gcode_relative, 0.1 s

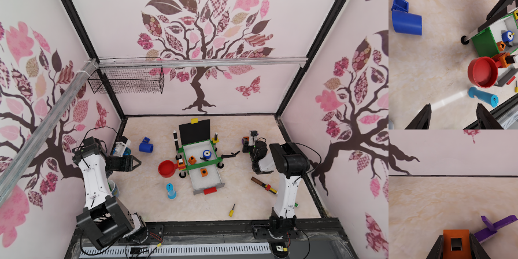R 485 -283 51, 96 4 -27, 5 -100 0, 33. L 252 335 205, 40 -46 -79, -24 -89 40, 54. Camera -125 60 888, 64 -1 -77, -3 -100 -1

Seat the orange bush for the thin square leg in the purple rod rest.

T1 G91 G1 X0.6 Y0.5 Z-1.3 A-0.1 B-0.3 C-0.2 S0.0
T2 G91 G1 X0.0 Y0.0 Z0.0 A0.0 B0.0 C0.0 S54.2
